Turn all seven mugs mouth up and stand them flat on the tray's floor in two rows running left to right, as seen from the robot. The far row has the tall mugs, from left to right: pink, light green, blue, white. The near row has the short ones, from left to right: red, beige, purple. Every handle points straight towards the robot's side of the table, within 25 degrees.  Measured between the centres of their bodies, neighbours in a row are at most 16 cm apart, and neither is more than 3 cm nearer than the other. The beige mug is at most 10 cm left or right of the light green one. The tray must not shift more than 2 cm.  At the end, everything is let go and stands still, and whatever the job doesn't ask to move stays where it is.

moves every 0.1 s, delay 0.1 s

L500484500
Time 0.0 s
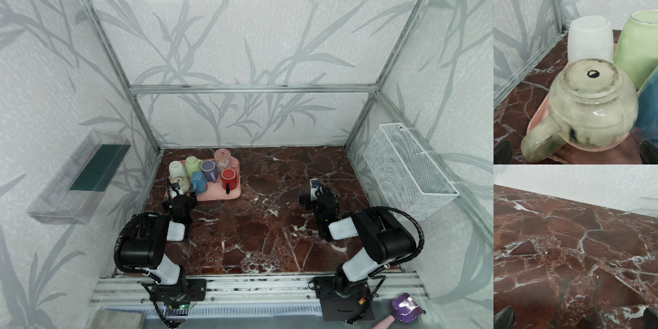C550 R576702380505531595598482501095 L420708375460534585591508539096

L500469499
L502449502
L503439506500502500500
L514457516493507500500
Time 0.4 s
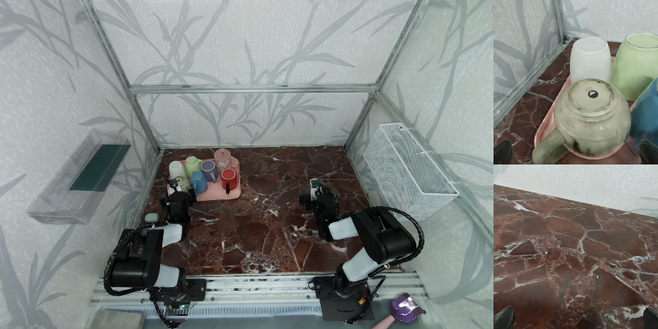C550 R576702380505531595598482501095 L420693376460530587592506540096

L524479523487513500500
L536501534481519500500
L544510540480524500500
L549511545480526500500
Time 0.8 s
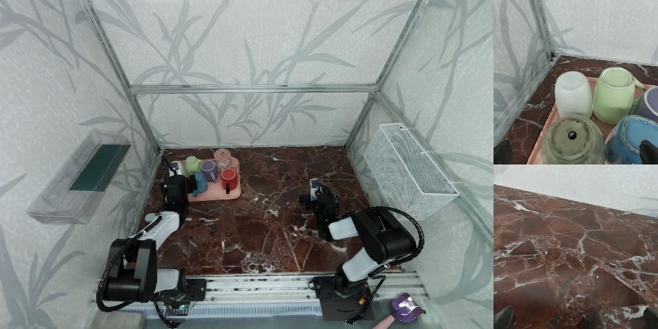C550 R576702380505531595598482501095 L426685384469536588595508530096

L550507545482527500500
L552503545483528500500
L552502544484528500500
L552503543484528500500
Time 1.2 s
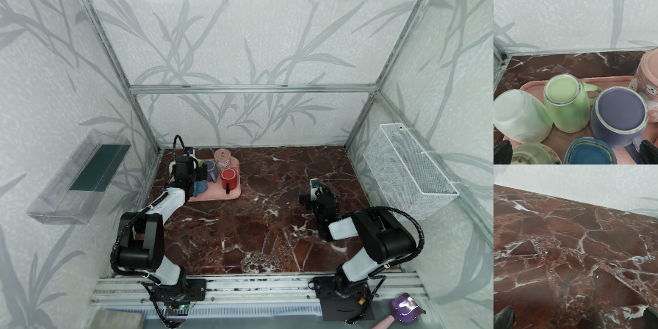C550 R576702380505531595598482501095 L439686400492551586599510504096

L552505542483529500500
L552506540483529500500
L552506538482529500500
L548507531483527500500
